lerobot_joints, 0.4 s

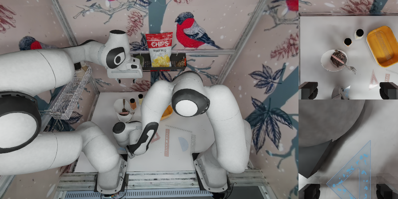R joints 56 37 19 -124 -30 156 23, 107 228 22, 0 -1 -100, 85 53 0, 71. L joints -46 -35 26 -142 16 109 16, 371 204 394, 0 1 -100, 0 -100 -1, 78. Camera -210 69 894, 65 0 -76, -1 -100 -1
{"right_j1.pos": 56.2, "right_j2.pos": 37.4, "right_j3.pos": 19.1, "right_j4.pos": -123.7, "right_j5.pos": -30.2, "right_j6.pos": 156.2, "right_j7.pos": 22.6, "right_grip.pos": 91, "left_j1.pos": -46.0, "left_j2.pos": -35.0, "left_j3.pos": 26.3, "left_j4.pos": -141.5, "left_j5.pos": 15.7, "left_j6.pos": 108.7, "left_j7.pos": 15.8, "left_grip.pos": 100}

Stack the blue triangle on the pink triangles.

{"right_j1.pos": 56.9, "right_j2.pos": 38.8, "right_j3.pos": 18.3, "right_j4.pos": -123.1, "right_j5.pos": -30.9, "right_j6.pos": 157.3, "right_j7.pos": 23.1, "right_grip.pos": 92, "left_j1.pos": -46.0, "left_j2.pos": -35.0, "left_j3.pos": 26.3, "left_j4.pos": -141.5, "left_j5.pos": 15.7, "left_j6.pos": 108.7, "left_j7.pos": 15.8, "left_grip.pos": 100}
